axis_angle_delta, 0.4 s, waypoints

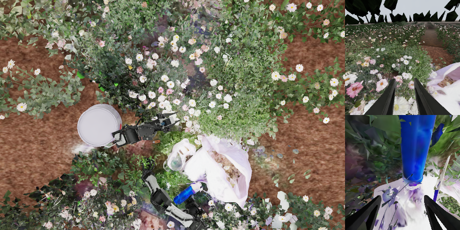R 317 -321 140, 20 38 -90, -62 77 18, 84. L 181 234 569, 91 37 -18, 38 -93 -1, 36. Camera 126 266 2015, 2 -2 -100, 100 0 2

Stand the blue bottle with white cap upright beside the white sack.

right position: -0.4 0.4 -0.4; rotation: 0.77 0.46 -0.44 4.0; gripper: 8.3
left position: 0.3 -0.6 -0.3; rotation: -0.35 0.44 -0.82 1.9; gripper: 3.6
